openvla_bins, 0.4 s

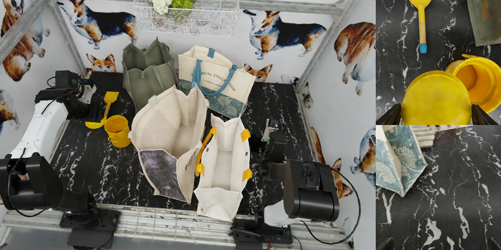R 305 45 967, 5 -46 89, 98 17 4, 94. L -358 -38 866, 3 13 99, 99 9 -4, 70. Camera 884, 2 -57 -82

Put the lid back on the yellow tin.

128 128 128 128 128 128 255 158 131 138 128 135 137 176
